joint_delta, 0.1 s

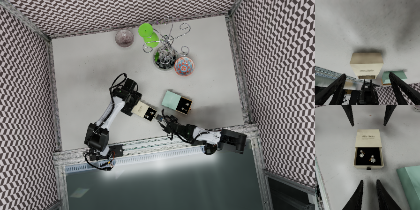R joints 67 70 15 15 11 9, 146 -44 38, 46 60 -65, 80 -61 0, 28. L joints -33 104 75 -62 18 -86, 246 89 68, -19 -25 -95, 81 -59 0, 94. Camera 82 -18 1495, 10 -1 -99, -14 -99 0

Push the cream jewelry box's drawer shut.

R507484501525509499501 L500500500500500500501
